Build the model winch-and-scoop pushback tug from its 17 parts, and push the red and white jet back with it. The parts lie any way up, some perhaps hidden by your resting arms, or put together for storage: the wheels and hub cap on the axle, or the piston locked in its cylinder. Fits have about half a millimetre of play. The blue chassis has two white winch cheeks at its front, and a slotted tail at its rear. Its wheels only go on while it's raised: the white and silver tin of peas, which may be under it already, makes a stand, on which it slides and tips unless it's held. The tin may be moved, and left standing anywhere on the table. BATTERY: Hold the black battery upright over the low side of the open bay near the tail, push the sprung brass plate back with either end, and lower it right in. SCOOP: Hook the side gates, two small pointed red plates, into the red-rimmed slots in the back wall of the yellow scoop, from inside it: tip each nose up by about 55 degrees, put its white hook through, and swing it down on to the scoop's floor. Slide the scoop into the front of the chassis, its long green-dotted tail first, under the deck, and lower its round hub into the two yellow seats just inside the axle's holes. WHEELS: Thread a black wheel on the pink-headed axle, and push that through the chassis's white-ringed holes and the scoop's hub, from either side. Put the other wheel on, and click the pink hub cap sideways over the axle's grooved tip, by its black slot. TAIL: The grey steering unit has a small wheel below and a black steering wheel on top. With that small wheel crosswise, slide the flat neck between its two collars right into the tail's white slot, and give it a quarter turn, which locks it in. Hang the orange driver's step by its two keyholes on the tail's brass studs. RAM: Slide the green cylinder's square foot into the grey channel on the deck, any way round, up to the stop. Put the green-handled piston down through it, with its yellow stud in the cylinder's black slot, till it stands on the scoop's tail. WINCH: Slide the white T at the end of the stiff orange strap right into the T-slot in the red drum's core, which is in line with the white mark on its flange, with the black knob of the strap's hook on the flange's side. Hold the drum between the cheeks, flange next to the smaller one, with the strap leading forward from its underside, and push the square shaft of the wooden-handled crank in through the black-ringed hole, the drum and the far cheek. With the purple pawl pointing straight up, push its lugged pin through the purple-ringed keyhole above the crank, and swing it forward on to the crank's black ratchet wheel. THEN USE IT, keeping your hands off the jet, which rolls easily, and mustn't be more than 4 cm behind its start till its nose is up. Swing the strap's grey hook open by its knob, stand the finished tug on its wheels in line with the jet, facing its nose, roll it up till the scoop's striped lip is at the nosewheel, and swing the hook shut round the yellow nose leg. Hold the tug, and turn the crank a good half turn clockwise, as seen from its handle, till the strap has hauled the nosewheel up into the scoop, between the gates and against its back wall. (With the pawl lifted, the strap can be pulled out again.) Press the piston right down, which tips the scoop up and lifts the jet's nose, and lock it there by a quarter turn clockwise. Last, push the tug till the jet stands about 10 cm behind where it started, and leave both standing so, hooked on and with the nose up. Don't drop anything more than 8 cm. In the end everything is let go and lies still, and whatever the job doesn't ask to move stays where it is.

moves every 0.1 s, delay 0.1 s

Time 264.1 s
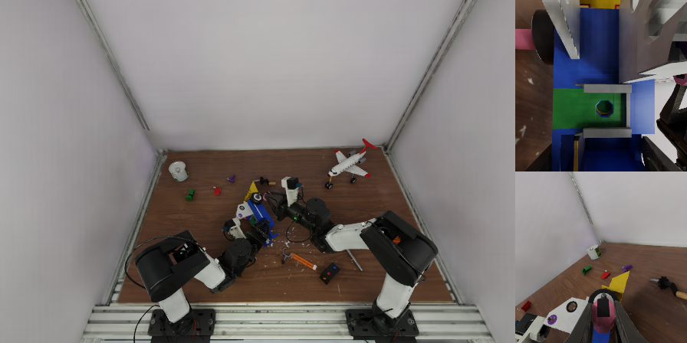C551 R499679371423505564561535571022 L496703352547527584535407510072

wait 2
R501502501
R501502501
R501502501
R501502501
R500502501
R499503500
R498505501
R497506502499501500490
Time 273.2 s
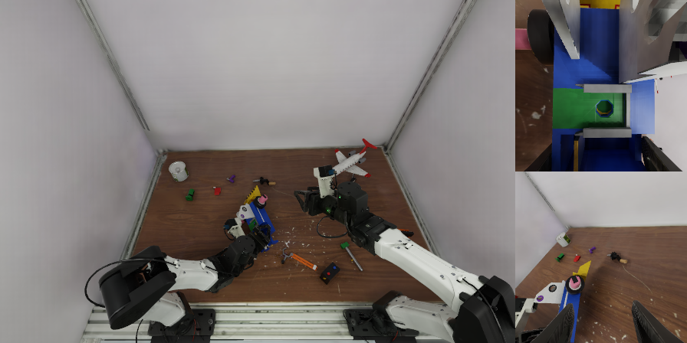C551 R533665365448545572585534540060 L496703345545549575560421515072

R581514463463515472500 L498514478492511539490
R581510460463514473500 L495514478492511540490
R580507458464513473500 L493511480493510540490
R578506458464513474500 L491511483494509540490
R566508459467510478500 L488513484495508540490
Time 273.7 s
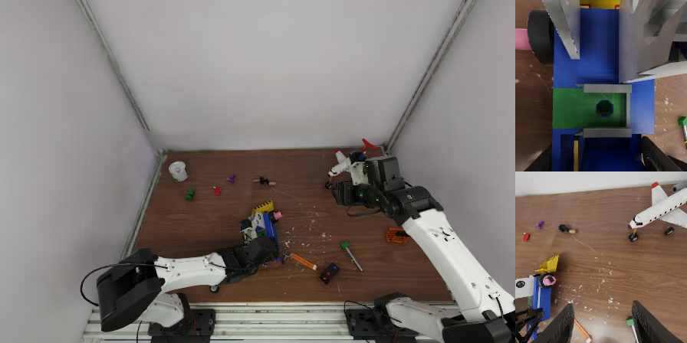C551 R560660360477577560597519513060 L499708335534574559587452511072

R556507461471508481500 L484513485496508539490
R535508467479504487500 L482510489498506534490
R519507474486502491500 L482506493500504530490
R509506481491500495500 L483501500503501522490
R506503488495500496500 L484499503505500516490
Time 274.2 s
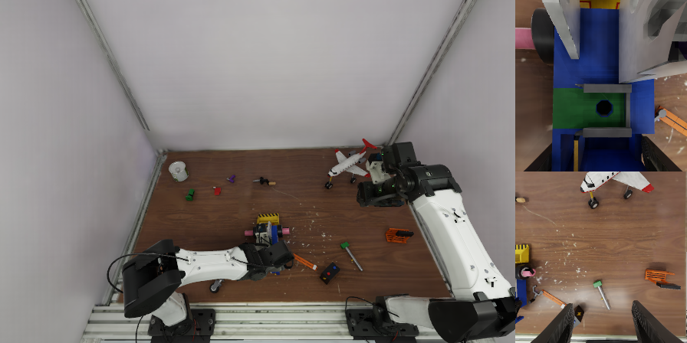C551 R576661352496591540600504502060 L500713327513588546599485501072

R505501492497500497500 L484497506505498511490
R503500494498501498500 L486497507506498509490
R503499495 L487496507506497509490
R502499497 L488496507506497508490
R501499498 L489496508505497507490
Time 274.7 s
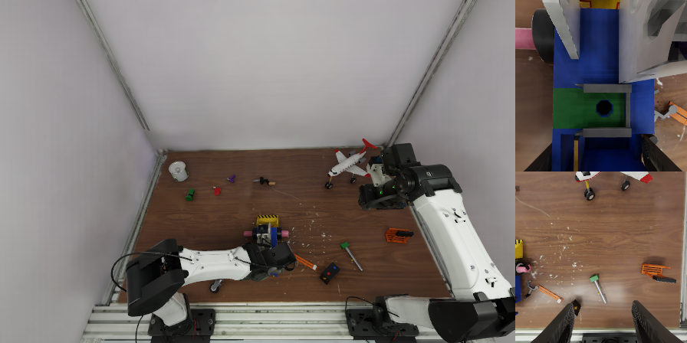C551 R577661350498593537600501502060 L497714326507588546600492499072

L493496508505498505490
L496496507505498503490
L498496506504498501490
L500498503
hold
